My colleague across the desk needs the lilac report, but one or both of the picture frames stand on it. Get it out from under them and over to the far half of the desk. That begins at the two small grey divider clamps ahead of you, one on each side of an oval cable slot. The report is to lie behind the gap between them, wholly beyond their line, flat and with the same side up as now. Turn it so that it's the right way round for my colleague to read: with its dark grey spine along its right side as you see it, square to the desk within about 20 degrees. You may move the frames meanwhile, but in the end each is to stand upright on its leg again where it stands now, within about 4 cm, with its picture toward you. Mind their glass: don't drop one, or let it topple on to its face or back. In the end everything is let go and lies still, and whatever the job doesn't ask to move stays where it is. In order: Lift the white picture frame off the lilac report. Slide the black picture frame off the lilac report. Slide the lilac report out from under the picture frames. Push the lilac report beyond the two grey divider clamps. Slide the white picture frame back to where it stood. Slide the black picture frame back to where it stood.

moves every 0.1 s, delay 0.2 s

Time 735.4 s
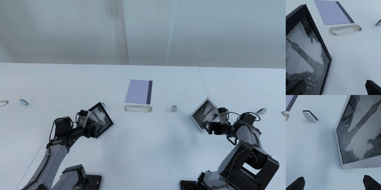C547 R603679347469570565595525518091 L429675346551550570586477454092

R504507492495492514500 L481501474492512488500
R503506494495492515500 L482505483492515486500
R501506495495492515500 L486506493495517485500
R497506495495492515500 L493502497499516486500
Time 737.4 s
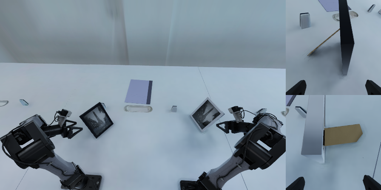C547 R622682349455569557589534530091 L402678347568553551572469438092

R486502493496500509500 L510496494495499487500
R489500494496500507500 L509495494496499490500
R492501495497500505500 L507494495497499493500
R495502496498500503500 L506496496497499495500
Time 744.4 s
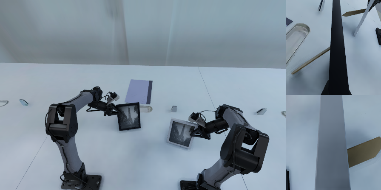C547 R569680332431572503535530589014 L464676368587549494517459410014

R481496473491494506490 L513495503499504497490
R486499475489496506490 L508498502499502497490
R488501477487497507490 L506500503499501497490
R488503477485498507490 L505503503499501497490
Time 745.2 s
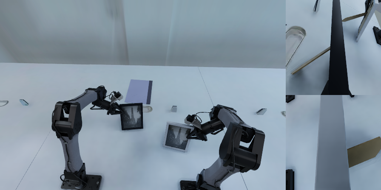C547 R563681329428569494525534590014 L469677369587548488511458410014

R492505480490497504490 L504507503
R493504480490497503490 L504507503
R493503480491497503490 L504507502
R493503481491497502490 L504507502
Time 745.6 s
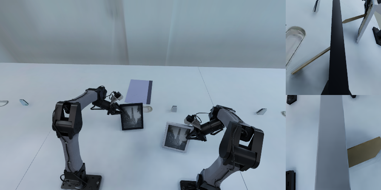C547 R563682328427568493525536590014 L469677370587547488510458410014

R493503481491497502490 L504507503
R495502483492498502490 L503506502
R497502486493498501490 L502505501
R499501491495499501490 L501503501
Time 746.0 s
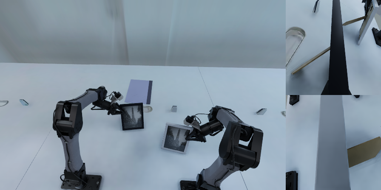C547 R562682326426566490523539589014 L470677370588546487509457410014

R499500494497499501490 L500503500
R500500496 L499503500
R500500497 L499503500
L499503500
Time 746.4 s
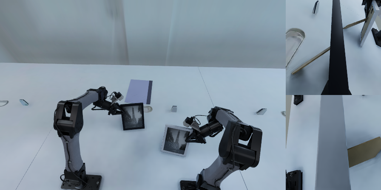C547 R561683324425565486522543588014 L470678370588545487508457410014

L499503500
L499503500
L499503500
L499503500
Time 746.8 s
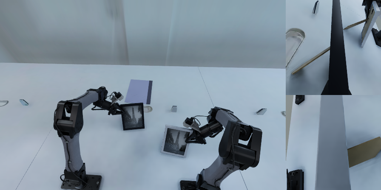C547 R561683323425565485521544587014 L470678370588545487508457410014

L499503500
L499502500
R500499501500501500540 L499502500500500501540
R500499501500500500540 L499502500500500501540
R500499501500500500540 L500500500499500500540
R500499502501501500518 L500494500500500498519
R500499502501501500512 L501491500500499497513
R500499502 L501491500
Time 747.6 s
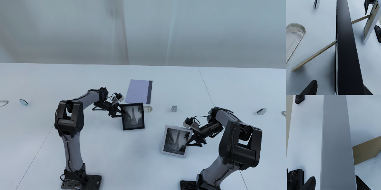C547 R561683323425565485521544587057 L470681370587548486510457410058

R499499502 L501491500
R499499502 L501491500
R500499502 L501491500
R512498500507501497500 L490491499
R524497499513501494500 L480491498
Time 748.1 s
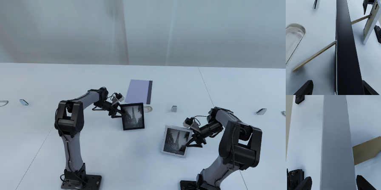C547 R561683323425565485521544587069 L470681370587548486509457410070

R532494498518500490500 L472489496501500499500
R535491497522498487500 L467487497
R530487497523496485500 L470482497506501500500
R526484498522496484500 L474480495508502501500
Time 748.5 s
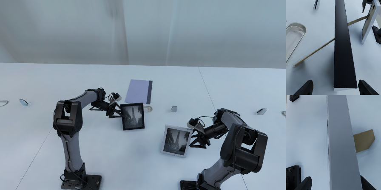C547 R567682322428569493526535590069 L465679370588546487510457410070

R523482498521496484500 L477477494509502502500
R523481499521497483500 L477471494512502503500
R524480501521497483500 L476465495514502504500
R525478502521498483500 L476463495515502504500
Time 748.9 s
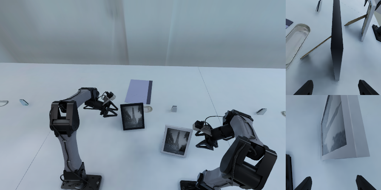C547 R574676321438578507528513595069 L457676370588546490509462408070

R519484504516498487500 L482473495511502504500
R514489505511498490500 L488485494506502504500
R509493506507497493500 L494492493502502504500
R509494507506498494500 L495494494501502504500
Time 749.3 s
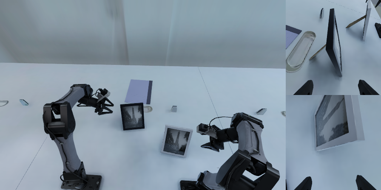C547 R579672319448583519529496596069 L452667371589546496509474404070

R509494507506499494500 L495494495501501504500
R508494507506499495500 L495494496501501504500
R507495506505500495500 L495495497502501504500
R506496505504500496500 L496495498502500503500
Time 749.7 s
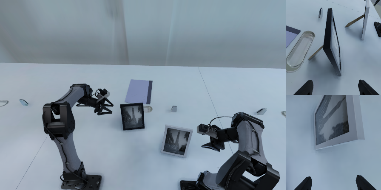C547 R579671319449584519527494596069 L452667370588547495508475404070

R504498504503500497500 L497497499
R503499504503500498500
R502501503
R501501502
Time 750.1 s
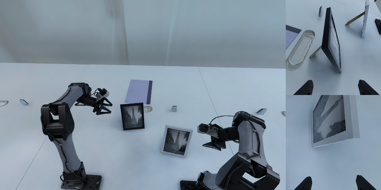C547 R581670320452585522526490596069 L450665369587550496509477403070

hold
hold
hold
hold
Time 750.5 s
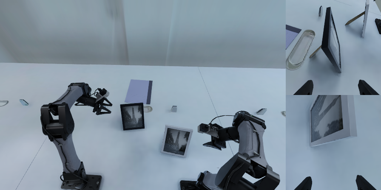C547 R581670321453585523526488596069 L450665369587550496509477403070

hold
hold
hold
hold
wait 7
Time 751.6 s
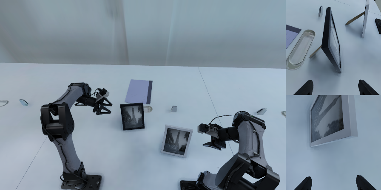C547 R581670321453585523526489596069 L450665369587550496509477403070

done
